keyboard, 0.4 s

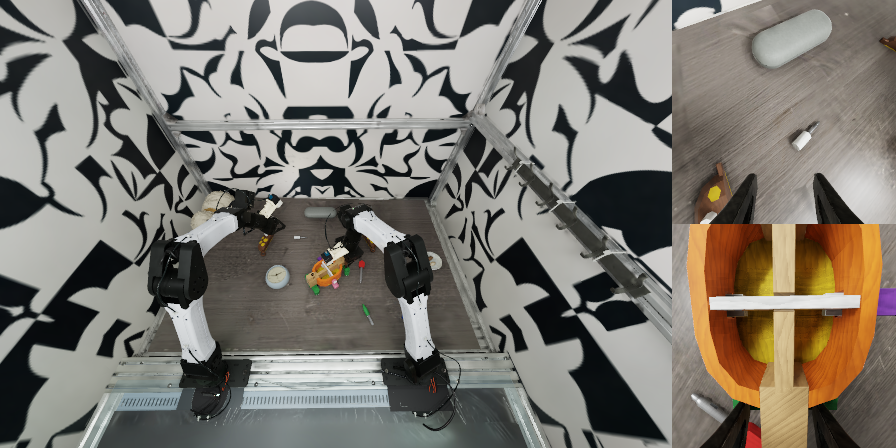R 34 742 414, -21 97 -15, -56 1 83, 46. L -233 693 552, 52 74 43, 77 -18 -61, 39. Camera 801, 0 78 63, 100 -1 0

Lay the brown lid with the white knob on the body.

L> a30 f9 w5 k7 q8 j9
